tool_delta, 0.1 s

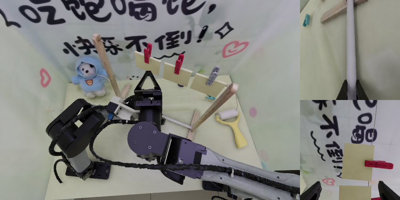R -1 352 207, 1 3 100, -7 -100 3, 89. L 53 733 240, 76 65 5, -35 47 -81, 14. Camera 754, 0 91 41, 100 0 0

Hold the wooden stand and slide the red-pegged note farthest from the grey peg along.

R499513505497498505499 L497509501497499498486
